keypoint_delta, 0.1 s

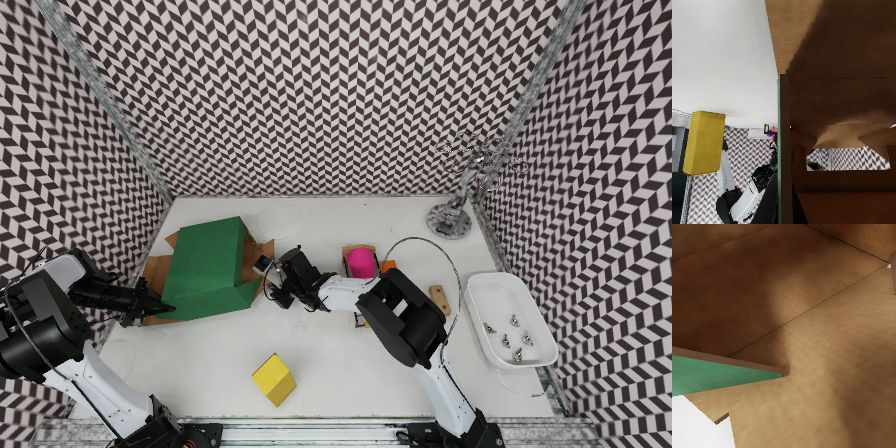R -191 772 402, -71 63 31, 42 3 91, 0. L -421 703 309, 80 60 9, -13 3 99, 4. Camera 797, -1 77 64, 100 1 0

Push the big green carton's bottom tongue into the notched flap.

R485481496490489500489488500 L504502503488517490484519499
